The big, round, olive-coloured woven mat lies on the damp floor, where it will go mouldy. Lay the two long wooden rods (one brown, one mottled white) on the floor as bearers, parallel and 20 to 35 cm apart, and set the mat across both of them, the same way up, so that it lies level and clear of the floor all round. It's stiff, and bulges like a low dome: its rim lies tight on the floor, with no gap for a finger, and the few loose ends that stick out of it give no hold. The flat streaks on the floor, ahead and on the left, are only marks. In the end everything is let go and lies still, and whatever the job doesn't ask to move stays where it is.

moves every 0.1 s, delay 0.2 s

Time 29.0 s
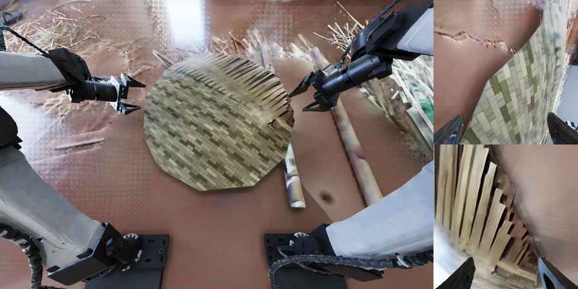C564 R568586332465590524578543455071 L421595352554566553550425543093

R501487468503492489500 L503518498496502497500
R500490465503491489500 L503518499496502497500
R497495452500490488500 L502519500496502497500
R497493450500490487500 L502519501496502498500
R497492452501489486500 L502519500495503497500
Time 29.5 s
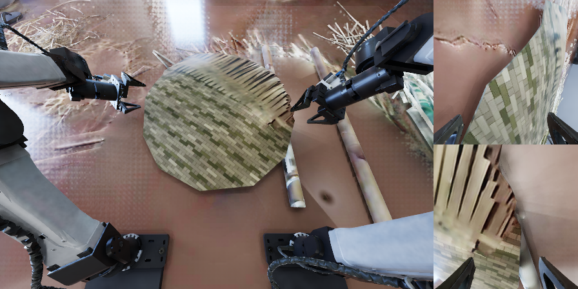C564 R567585318471594521586535463071 L421596353554566552550425543093

R497494451501489486500 L502519500495503497500
R497495466501491490500 L503519498495502497500
R498496465500491490500 L504520497495502497500
R497498462500491489500 L503520497495502497500
R495500450498490488500 L502520499496502497500
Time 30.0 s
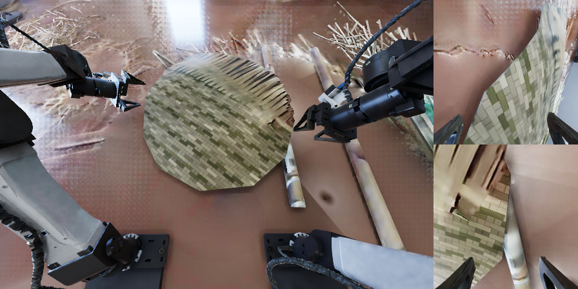C564 R565584301480596518593524473071 L420595355555566551551425542093

R496497463499492490500 L502520499496502497500
R498496463499492490500 L504520497495502497500
R497500459498491490500 L504519496495501497500
R495502447497490489500 L503519496495501497500
R497500460498492491500 L503519496496501497500
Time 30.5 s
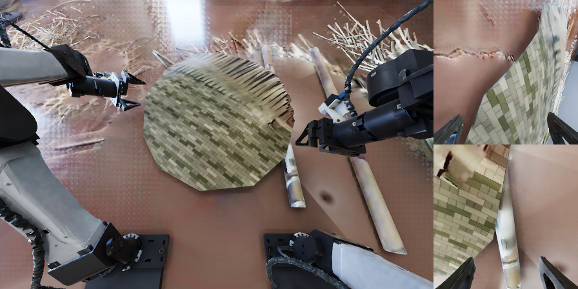C564 R564584289488598517597515483071 L420596356555566551552425541093

R497503460497493491500 L503519496496501497500
R497509458496493491500 L503517496496501497500
R496512455496493492500 L502511497497500498500
R496516455497495493500 L501504498
R496522458498497494500
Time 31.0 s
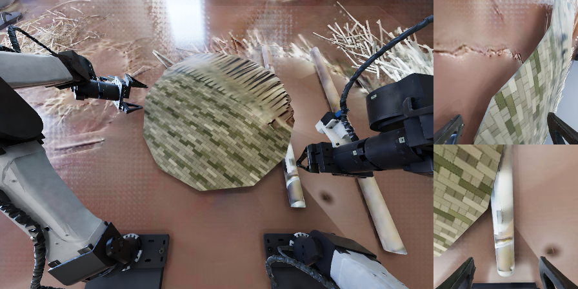C564 R561585275495599515600506492071 L421600355557567548550425544093

R497521466497498496500
R497525471498499496500
R498528475499499497500
R499535479
R501533488
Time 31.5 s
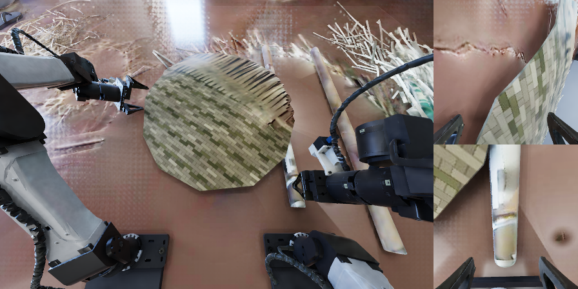C564 R559593262497599513600503496071 L421601355558567547550425544093

R503522497502500497500
R504515502503500497500
R504511502503500497500
R503513499501500497500
R503514497
